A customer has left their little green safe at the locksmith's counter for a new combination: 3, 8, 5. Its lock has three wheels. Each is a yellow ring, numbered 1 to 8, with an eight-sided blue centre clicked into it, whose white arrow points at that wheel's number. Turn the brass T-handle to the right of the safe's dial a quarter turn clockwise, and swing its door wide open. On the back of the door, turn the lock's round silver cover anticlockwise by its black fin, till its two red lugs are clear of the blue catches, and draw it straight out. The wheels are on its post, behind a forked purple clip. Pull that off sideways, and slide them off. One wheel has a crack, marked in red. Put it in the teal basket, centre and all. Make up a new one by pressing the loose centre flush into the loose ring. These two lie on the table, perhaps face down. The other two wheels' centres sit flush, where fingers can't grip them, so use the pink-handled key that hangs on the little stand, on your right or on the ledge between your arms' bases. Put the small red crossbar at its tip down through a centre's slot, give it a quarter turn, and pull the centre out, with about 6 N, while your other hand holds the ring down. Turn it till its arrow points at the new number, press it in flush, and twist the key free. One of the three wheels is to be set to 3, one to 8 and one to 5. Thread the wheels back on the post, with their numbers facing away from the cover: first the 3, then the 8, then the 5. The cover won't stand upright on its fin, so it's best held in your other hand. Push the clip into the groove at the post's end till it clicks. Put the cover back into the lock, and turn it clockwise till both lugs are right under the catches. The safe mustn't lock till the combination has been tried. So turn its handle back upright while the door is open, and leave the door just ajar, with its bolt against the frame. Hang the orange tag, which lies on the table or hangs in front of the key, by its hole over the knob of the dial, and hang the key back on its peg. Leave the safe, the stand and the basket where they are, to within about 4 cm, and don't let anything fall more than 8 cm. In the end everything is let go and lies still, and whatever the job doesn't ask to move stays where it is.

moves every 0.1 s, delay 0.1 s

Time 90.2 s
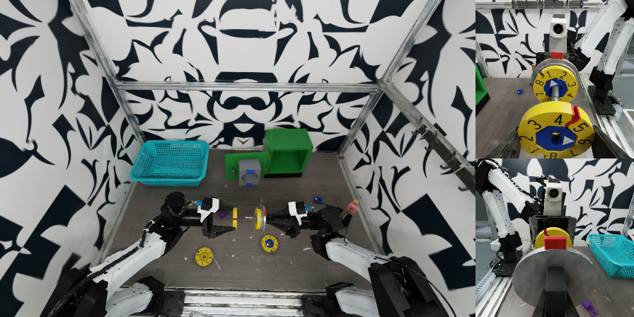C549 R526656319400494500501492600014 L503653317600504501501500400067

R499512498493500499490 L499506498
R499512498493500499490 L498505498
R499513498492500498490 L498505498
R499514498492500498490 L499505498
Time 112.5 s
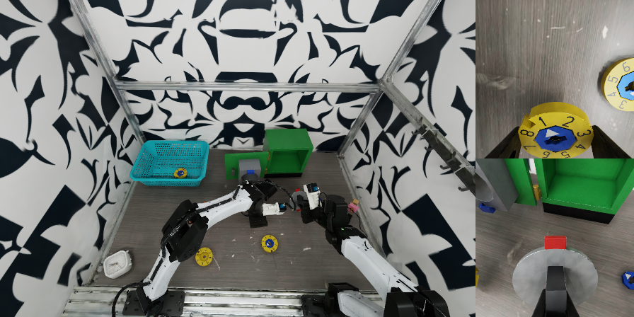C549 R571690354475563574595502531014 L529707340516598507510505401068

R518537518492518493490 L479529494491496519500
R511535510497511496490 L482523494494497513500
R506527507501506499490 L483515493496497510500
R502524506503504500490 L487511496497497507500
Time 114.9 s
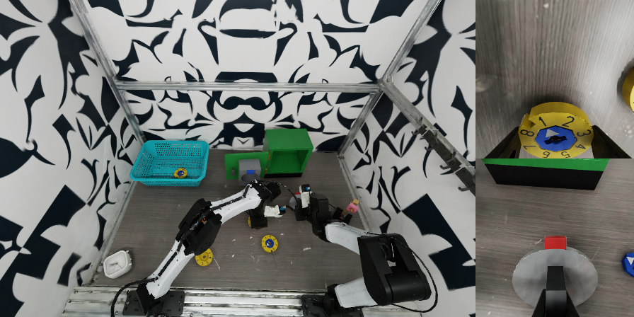C549 R576707358490569572599498516014 L527712340506600501511501401068

R500504499 L490510497497498506500
R500504499 L490510496498498506500
R500504499 L490510497498498506500
R500504499 L490510497498498506500
R500504499 L490510498498498506500
R500504499 L490510497498498506500
R500504499 L490510497498498506500
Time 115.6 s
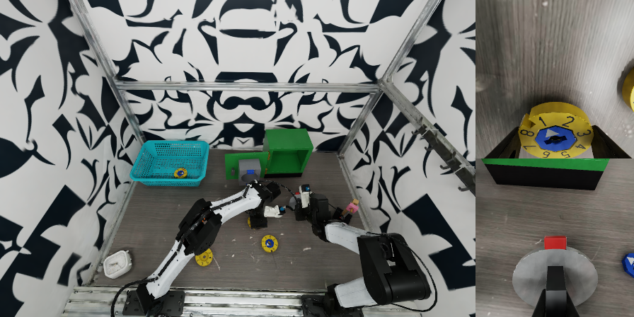C549 R576707358490569572599498516014 L527713340505600501511501401068

R500503499 L490510497498498506500
R500503498 L490510498498498506500
R500503498 L490510498498497505500
R500503498 L491508497498498505500
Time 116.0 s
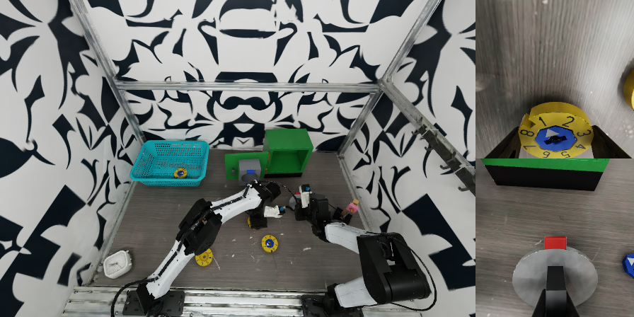C549 R576707359490568572599498516014 L526713340504600501512501401068

R500503498 L492507497498498504500
R500503498 L492507497498498504500
R500503498 L492509497498498504500
R500503498 L493511497498498504500
R500503499 L493511497498498504500
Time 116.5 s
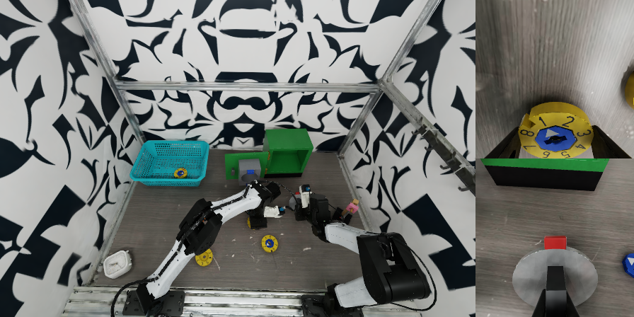C549 R576707358490568572599498515014 L526713340504600501512501401068

R500503499 L493511497498498504500
R500503498499500500537 L492510497498498504522
R500503498499500500537 L492510497498499504522
R500503498498500500528 L493509497498499504515
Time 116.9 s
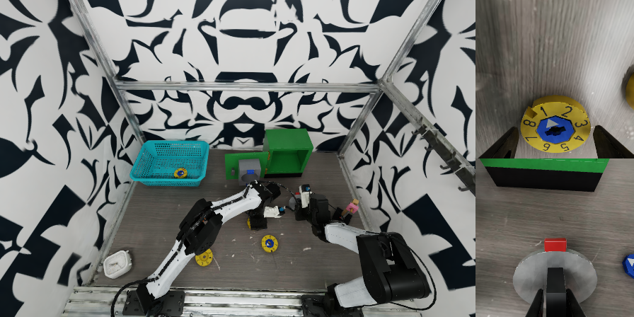C549 R576707359490567573599498515048 L526714340504600501512500401088

R500504497 L494508497498499504500
R500505496 L494508497498499503500
R500505496 L495507498498499503500
R500505496 L495505498499499503500
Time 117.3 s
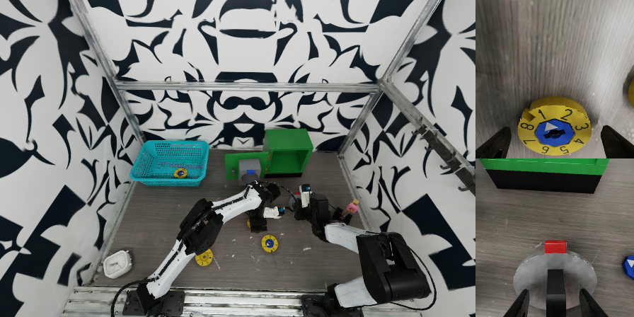C549 R576707359490567573599498515050 L526715340503600500512500401089

R502497488 L494492497499499503500
R503489480 L494479496499499503500
R505482473 L494470492501498497495
R506477472 L497462489503496490495
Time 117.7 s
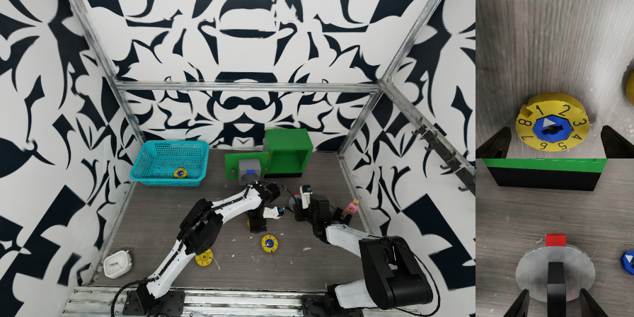C549 R576704356490567574599498515050 L525713339502600499513499401088

R511478471494503500500 L500460482508494478486
R516482469490505501500 L509458481512492466489
R529481469481514503505 L518459480515491457484
R538474474475522506505 L529460484517491452489
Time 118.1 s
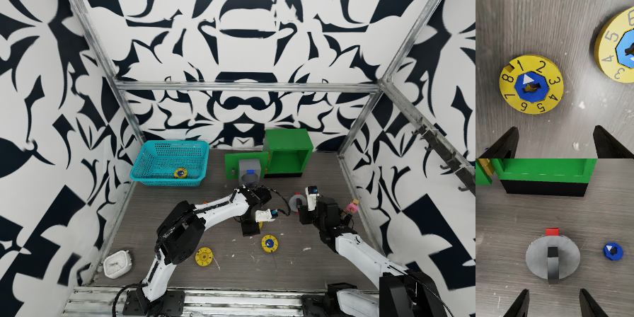C549 R580695349493569572599499511052 L517706329519598505520502402070

R544467476470527508506 L536461486518491449483
R548469470467529509500 L537459487518491448488
R549478462462530510505 L537454488519491448488
R547483456460530511500 L536449489519491447494
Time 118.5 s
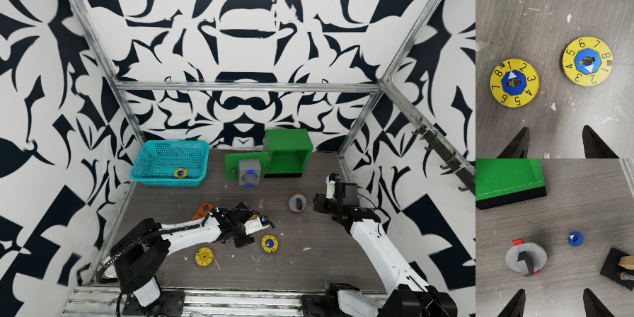C549 R595679348505582558598508480059 L519703320554582521530504405051

R543483456460530512500 L536445490520490446500
R540480456461530513500 L533444492520490445500
R538485466466525511500 L530448497518490450500
R535490474471520510500 L528451503516490455500
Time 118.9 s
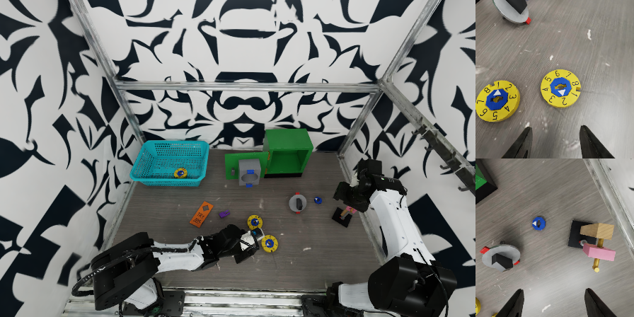C549 R611671344509595529586508449060 L525699312579552533537502407048

R531504490478511507500 L527464508513492466500
R529512505485506505500 L524474511510494475500
R517511503490502504500 L522484514508496482500
R507505496493500503500 L521493514506497486500
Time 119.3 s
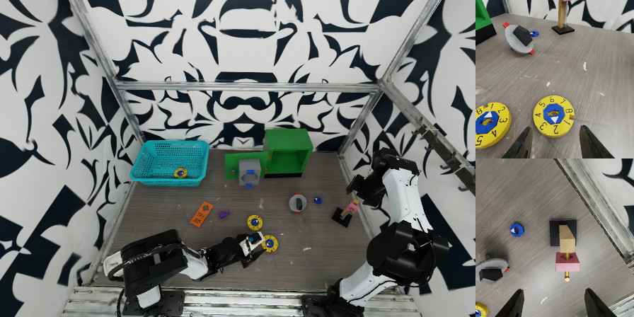C549 R622674348506599515579504439060 L531701312585534540542500409048

R500497489495498502500 L523498514505498488500
R498493489496498501500 L523502513505498489500
R498494489497498501500 L517494510505498490500
R498494489496498501500 L512486507505498490500
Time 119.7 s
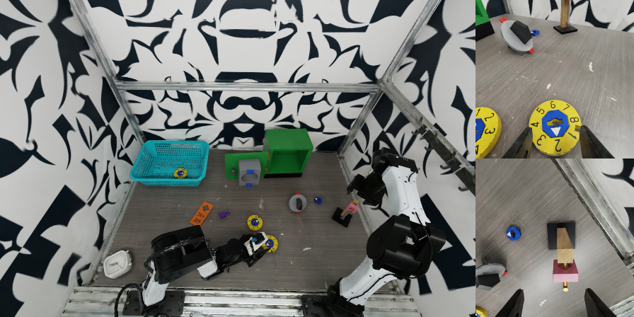C549 R622674348506599514579504439060 L536708315586532541543500410048

R498494489496498501500 L508478505504499491500
R498494489496498501500 L508478504504499491500
R498494490497499501500 L507482503503499493500
R498495490497499501500 L506483503503499493500
